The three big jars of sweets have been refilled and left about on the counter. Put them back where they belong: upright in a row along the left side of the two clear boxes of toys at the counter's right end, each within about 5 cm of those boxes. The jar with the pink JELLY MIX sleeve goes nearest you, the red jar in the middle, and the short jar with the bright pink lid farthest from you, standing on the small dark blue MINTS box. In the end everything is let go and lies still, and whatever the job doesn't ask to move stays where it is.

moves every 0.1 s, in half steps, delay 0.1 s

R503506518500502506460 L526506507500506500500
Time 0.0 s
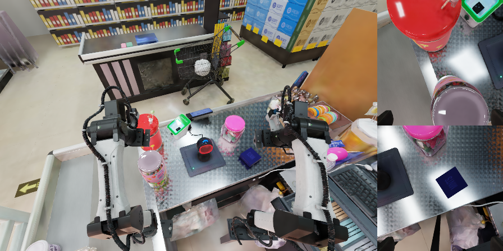C550 R580639346500590545600501497094 L443638347502587549600499498094

R508514536499504514460 L553512517500514500500
R511520557499506522463 L577518526502518500500
R513518569503506528483 L581516532504518500500
R507506568509506526491 L567512531506512500500
R505498570513506529500 L564510535508508500500
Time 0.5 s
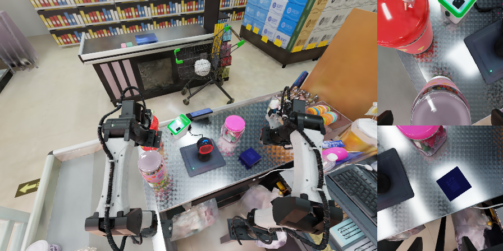C550 R583646354493592539599510493039 L458642350509588547598499483094

R503496572513506531500 L568516539508506502500
R506500576512508533500 L576522542508508502500
R503498560511506527500 L554516537506504502500
R501500558511506529500 L550516538508502502500
R503496564513506531500 L556514541510500502500
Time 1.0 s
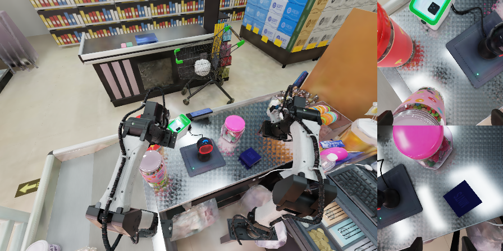C550 R585649364483590541597523489039 L471645353512588547596500474094

R506500574512506535500 L574520544512504503500
R505500560511504529500 L558516539510502502500
R503502558511504531500 L556516541512498503500
R501500560513504531500 L560514543514498503500
R507500572514506535500 L574518544516500503500
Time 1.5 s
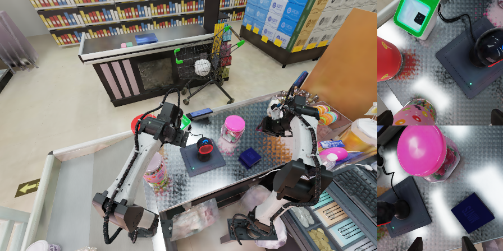C550 R587653373471585544592538486038 L483649358513586549595504468094

R505500558511504529500 L558516537514498503500
R503502558511504531500 L556516541516496503500
R503500558512504533500 L562514543518494503500
R505502566512504537500 L578516546520496503500
R505502554511504531500 L562516539516496501500
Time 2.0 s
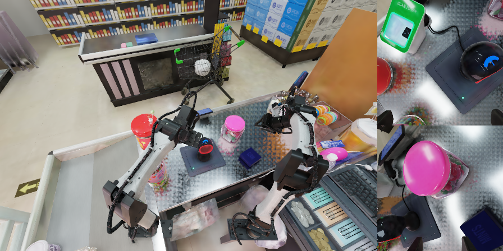C550 R589657383460579547584552484038 L497653362513583554593509465094

R503504554511504531500 L558512539520494501500
R501502556510504533500 L562508541524494499500
R505504564512504537500 L578512544526494501500
R506502552511502531500 L564514537520494501500
R506506548508502532500 L564514539522492499500
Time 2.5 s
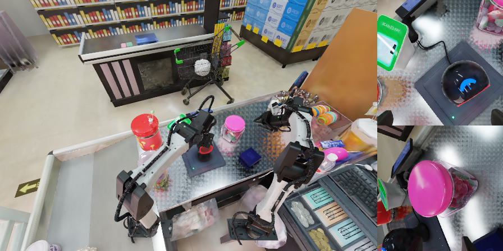C550 R591662393451571550575564483038 L511657366512578561592515463094

R504502550510502533500 L566506541528490497500
R503506560512502537500 L578506544532490496500
R502506548509500530500 L566508535526492497500
R502510548508500532500 L564510535526490495500
R502508548508500534500 L566506537530488493500
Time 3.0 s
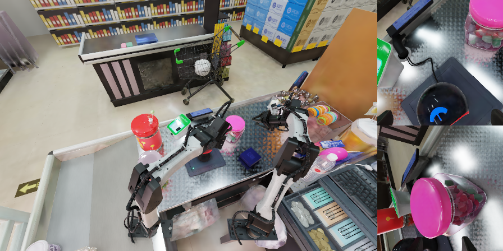C550 R592668402441561553563576483038 L525661371512570570591520465094

R503510554510500539500 L580508540534488492500
R502508542508500532500 L567508531528490493500
R500514542506500532500 L567510531529488489500
R498514544506498534500 L567506533533484486500
R498518552508498538500 L580510536537484484500
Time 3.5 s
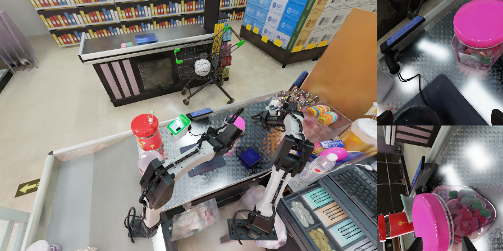C550 R593673409434552554552584483038 L537664374512560579592523469094

R496516540506498532500 L567510527529486485500
R490522536502496534500 L563514529527486479500
R488520539504494536500 L561512533529484473500
R486526547504494538500 L572518537534484468500
R486522533502494534500 L559518529525486473500
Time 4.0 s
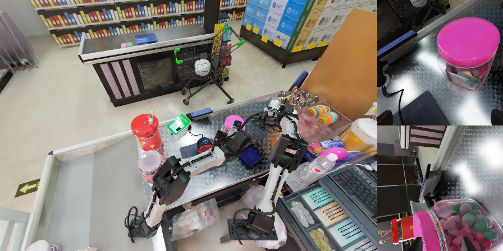C550 R593680417427540556538591483038 L550670378512547587595520476094

R483524527500492534500 L553530527521490471500
R477518527502490534500 L547532532520490465500
R470520533504488534500 L548544538518490459500
R469518523503488530500 L537546530514492467500
R465520516501486530500 L527560529508494466500
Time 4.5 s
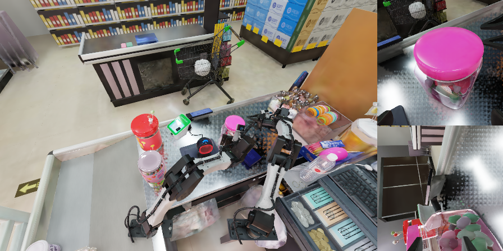C550 R593688423422530555523596482038 L561679383515537592598508480094

R465516512501486528500 L521556529506496464500
R469514513501486528500 L525554531506498462500
R472514509501488526500 L523558529504502466500
R474510505501488522500 L515546525501502474500
R470508497501490518500 L511532527501502478500
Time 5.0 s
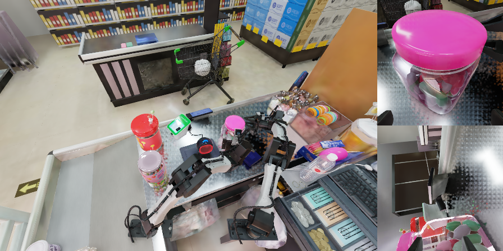C550 R590692426417521552513597481038 L565692386520533592598493481094

R466512490501490516500 L513520529501502480500
R465518486499490516500 L513520531501502482500
R468492490503490512500 L511522529501500486500
R472462497512490509500 L513514529503500486500
R474454497514490507500 L517502529503502484500
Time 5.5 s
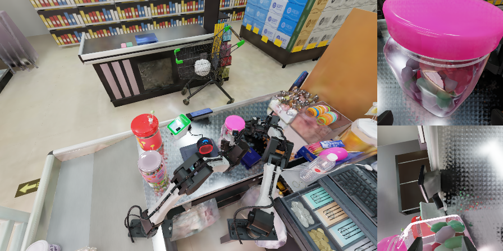C550 R587701424415519550508597476038 L565697389521534592598489481094

R472458493510490508500 L519496529505502484500
R472454493512492509500 L517496531505502484500
R474454493510492508500 L515498527505500486500
R476454495508492506500 L513498521503500486500
R480456499508490506500 L513494517503500488500
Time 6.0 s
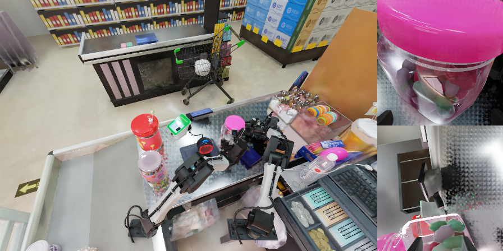C550 R586702423415517550507597478038 L566698391522533592597487481094

R482456499508492506500 L511490515505500488500
R484456499508492506500 L511490515505500488500
R484456497508492506500 L511492515504500490500
R484458497508492504500 L511494515502500490500
R484458497508490504500 L511494515502500490500
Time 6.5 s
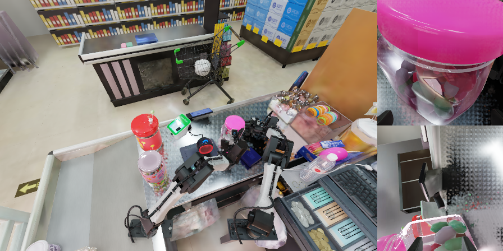C550 R585702423415517550506597478038 L566698391523533592597486481094

R484458497508490504500 L511494515502500490500
R484458497508492504500 L509494514502500490500
R482468493506492506500 L509496514502500492500
R482472493504492508500 L507496512502500492500
R482468493506492506500 L506496510502500492500
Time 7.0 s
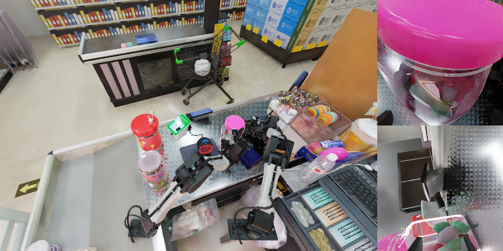C550 R585701423415517550507597479038 L566698392523533592597485481094

R482464495506492506500 L506498510502500494500
R482464495506492506500 L506496510502500494500
R484464495506492506500 L506496510502500494500
R482464495506492506500 L506496510502500494500
R482464495506492506500 L506496510502500494500
R482464495506492506500 L506496510502500494500
R482464495506492506500 L504498508502500494500
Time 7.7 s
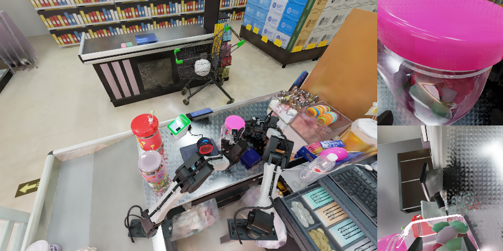C550 R585701423415517550507597478038 L567698392523532592597484481094

R482464495508492506500 L502498504
R484464495508492504500
R490466498506494502500
R496468500506496502500
R498468500506496500500
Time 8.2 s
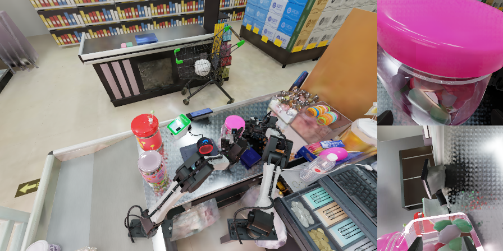C550 R583700423414515548505598479038 L567697393524531592597482481094

R498470500506496500500
R500470502506498500500
R498472500506498500500
R498474500
R498474500
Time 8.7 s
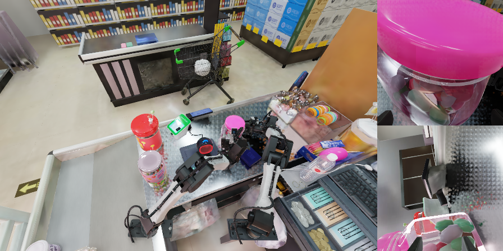C550 R583700423413515548505598479038 L567697393524531592597482481094

R488468493 L500498510
R477464487504496502500 L497492522500496502500
R465460480504494502500 L501484530
R461456484508492502500 L500480532500496500500
R457460482506488508500 L509478520500502498500
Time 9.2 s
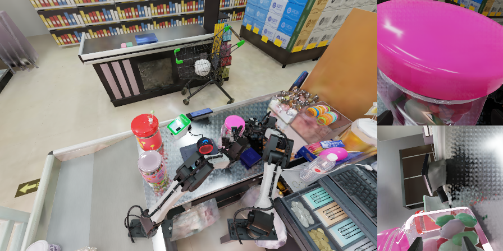C550 R581699420413515547505597478038 L567695397523529593597481482094

R445462479499482516500 L526470507504510492500
R443466473493480518500 L535464490506514490500
R438468463487478517500 L537462482509516488500
R438470451481478513500 L536462468513516489500
R439472441475480511500 L534460454515516489500
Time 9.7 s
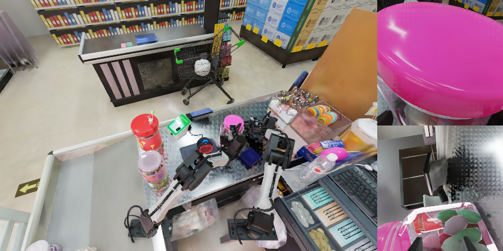C550 R580698419414517548507597479038 L565695399520529594597481485094

R437478425472478509500 L533458437516516491500
R438484415464478508500 L532458425516518495500
R440486405460478504500 L532458417518520495500
R443492399456478502500 L534458412520520495500
R447496393454480500500 L534452410522520493500
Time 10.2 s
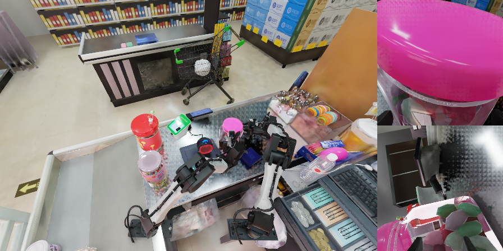C550 R578696411412525541514595472038 L563698391519522596597482485094

R451494390452480496500 L536446410524520493500
R456494408458482496500 L541438430520522491500
R462494414460484498500 L537434436518520491500
R468498418462486498500 L533434441518518491500
R469498426464488500500 L532432449516518491500
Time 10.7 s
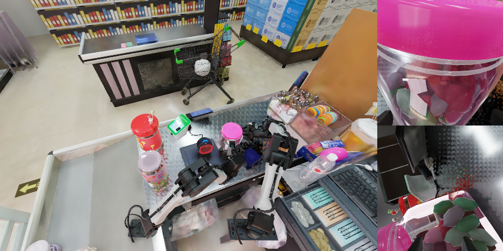C550 R575696402412534532522591464038 L561701381519515597598485483094

R479496445472492501500 L528434461512514493500
R488494461480494501500 L523434473510510494500
R493494472486496501500 L519436477508508494500
R497492476488498499500 L515438479508506496500
R501492480492498500500 L511440480508504496500
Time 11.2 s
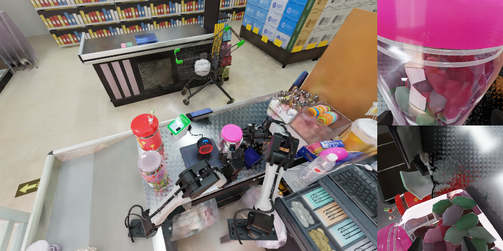C550 R575696399412536530524590463038 L561701377519513597598487483094

R501490480492498500500 L509440482508504496500
R505490484490500498500 L509444478512502497500
R509492488488504495500 L507446474518500497500
R512492491488504493500 L505450472520500497500
R510492490488504493500 L505456476516500499500
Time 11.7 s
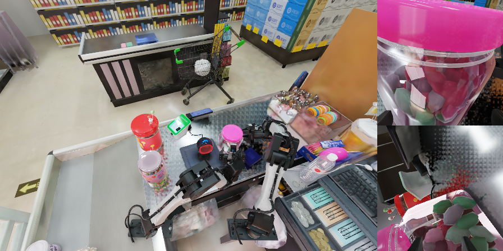C550 R575696399412537530524589462038 L562700376520510598597486482094

R510492490490502494500 L501468484512500501500
R508492490492502496500 L499480488506498504500
R508492490494502496500 L496486490504498506500
R508490490494502498500 L496490490504498506500
R508492490494502498500 L496490490504498506500
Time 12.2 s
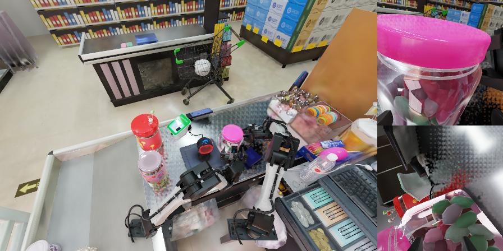C550 R575696399413539530525588460038 L563696375520504598597484480094

R508492490494502498500 L496490490502498506500
R506492490494502498500 L496492490502500506500
R506492490494502498500 L496494490502500508500
R506490490494500498500 L496494490502500508500
R508490490494500498500 L496494490502500508500
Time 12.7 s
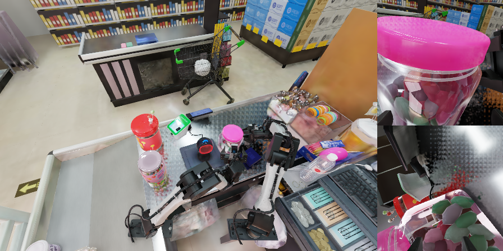C550 R575696399413539530525588460038 L563695375520504598597484481094

R508490490494500498500 L496494490502498506500
R508490490494500498500 L496494490502498506500
R506490490494500498500 L498494490502500506500
R506490490494500498500 L498494490
R504490490494500498500 L496496492
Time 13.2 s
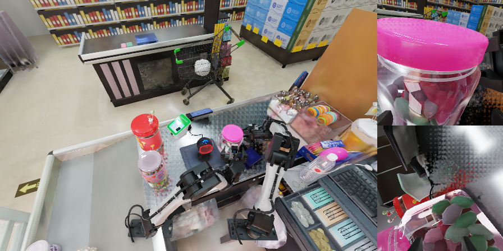C550 R575696399413539530525588460038 L563695375521503598597485480094

R504490492494500498500 L496496490
R504490492 L496496492
R504490492 L498496492
R504490492 L498494492
R504488492 L498494492
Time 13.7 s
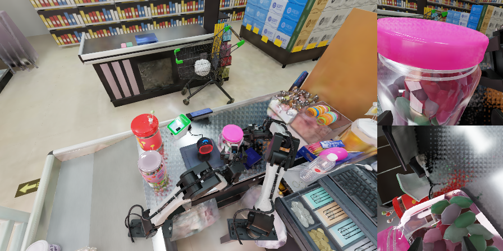C550 R575696399413540530526588459038 L563695375521503598597485480094

R502490492 L498494492
R500490492 L498494492
R500490492 L498494492
R502490492 L498494492
R502490492 L498490496
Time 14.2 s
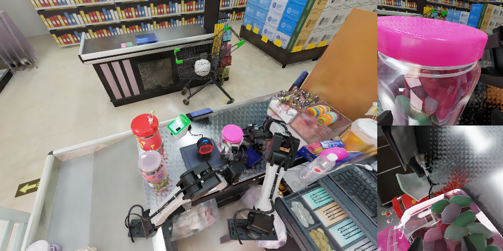C550 R575696399413540530526587459038 L563696374521504598597486480094

R502490492 L498488498
R500490494 L496488500
R500490494 L496486502
R494496502498498500516 L490492506500496500500
R490502510498498502516 L485494511500494500500
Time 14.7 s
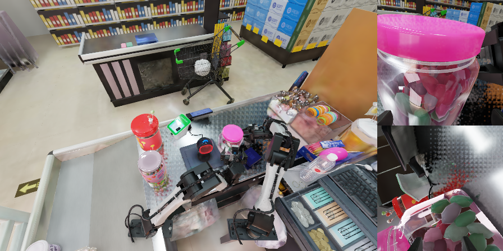C550 R575696399413540530526587459045 L563696373521504598597488479094

R492502510498498502509 L485494511500494500500
R487512511 L483498513498494500500
R481522511494496506500 L481500515498494502500
R477530511492496506500 L479502517498494502500
R480536509490496508500 L479502517498492502500
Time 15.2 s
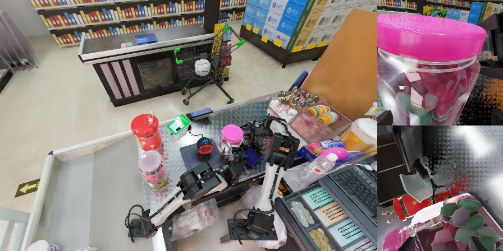C550 R575693402414540531529589464053 L563697374521504598597488480094

R478544501486498509500 L479502521498492502500
R478546497486498509500 L481502523498494502500
R474544495486498509500 L483504527498494502500
R476544495488498509500 L485504525498494502500
R480544495488500509500 L489504520
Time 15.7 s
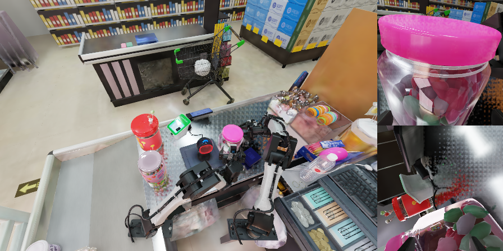C550 R573693403413540530529589465053 L560697376518504598598488482094

R486544495490500510500 L495504514
R490540496490500510500 L497504512
R490536498492500508500 L497504512
R490536498492500508500 L497504512
R490536498492500508500 L497504512
R490536498492500508500 L497504512
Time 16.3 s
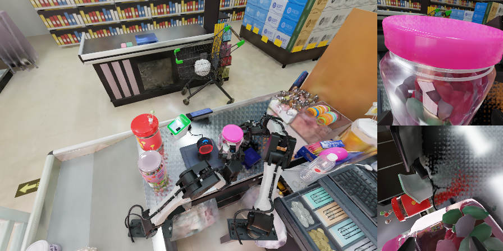C550 R572694403413540529529589464053 L560697377518505598598488483094

R490536496492500508500 L498504510
R490534496492500508500 L500504506
R490532496492500508500 L502504500
R490532496492500508500 L502504498
R490532496492500508500 L502504498
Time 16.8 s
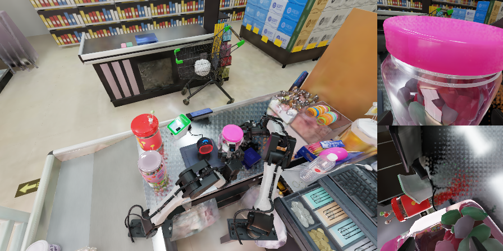C550 R572694403413540529529589464053 L559697378517505598598489484094

R490530496492500508500 L502502498
R490530496492500508500 L502502498
R490530496492500508500
R490530496492500508500
R490530496492500508500
R490530496492500508500
R490530496492500508500
R490530496492500508500
R490530496492500508500
R490530496492498508500
R490530496494498508500
R490530496494498508500
R490524496494498508500
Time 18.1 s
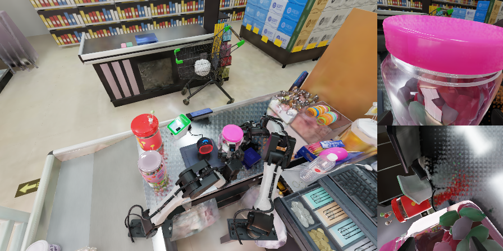C550 R572695403413540529528588462053 L559697378517505598598489484094

R490522496496498506500
R490522496496498508500
R490528492494502510500 L500502504500504500500
R491536488491506512500 L500504506498508500500
R489538485491506512500 L500504510498510500500
R490520490496508510500 L499504516498510500500
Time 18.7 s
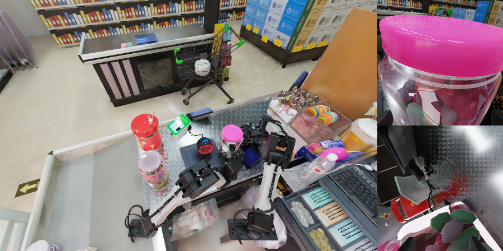C550 R572700402413539529526587459053 L559697378517505598598489484094

R482496489496504510500 L506502510500514498500
R473486481491502512500 L516496503500518498500
R461482474483498515500 L526492501502522496500
R454482466479496517500 L532486502502526494500
R448482461473494519500 L538484500502530492500
